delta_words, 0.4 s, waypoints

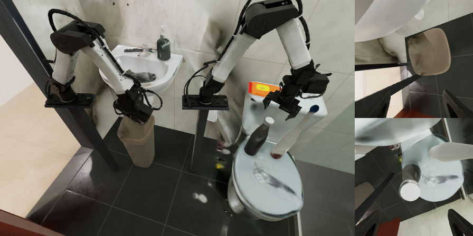R 451 613 534, 7 100 4, 72 -2 -69, 93. L -234 657 589, -21 79 57, 80 47 -36, 77. Camera 600, 0 77 63, 100 0 0

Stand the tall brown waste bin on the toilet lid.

R right 0 tipaway 0 open 1 L right 34 down 159 away 4 tipaway 7 ccw 6 tipright 26 close 2
